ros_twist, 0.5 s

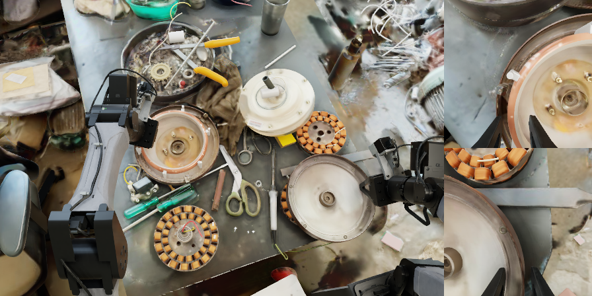R 237 -338 47, 42 17 -89, 0 -98 -19, 29. L 518 161 70, 30 -13 -94, -50 -86 -4, 31. Camera 77 84 924, 37 -11 -92, -28 -96 0

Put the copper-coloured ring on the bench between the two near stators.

right_twist: {linear: {x: -0.019, y: -0.017, z: 0.117}, angular: {x: 0.00, y: 0.00, z: -0.01}}
right_gripper: {position: 0.052}
left_twist: {linear: {x: 0.006, y: -0.002, z: -0.016}, angular: {x: 0.00, y: 0.00, z: 0.00}}
left_gripper: {position: 0.030}
